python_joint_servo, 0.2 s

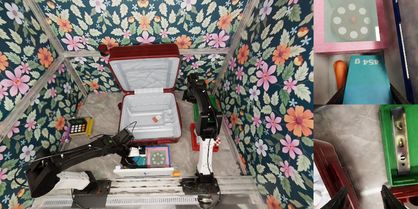R joints 2 126 126 -70 3 20, 502 -301 159, 32 -4 -95, -32 -95 -7, 55. L joints -48 75 43 -37 27 39, 122 55 82, -15 -52 -84, -99 7 13, 58. Camera -135 -72 897, 64 0 -77, -2 -100 -2
right.servo_j([0.031, 2.195, 2.195, -1.226, 0.054, 0.352])
right.gripper.move(0.055)
left.servo_j([-0.845, 1.316, 0.745, -0.642, 0.480, 0.678])
left.gripper.move(0.058)

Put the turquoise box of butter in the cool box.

right.servo_j([0.189, 2.064, 2.104, -1.261, 0.194, 0.675])
left.servo_j([-0.812, 1.304, 0.703, -0.625, 0.482, 0.716])
left.gripper.move(0.056)
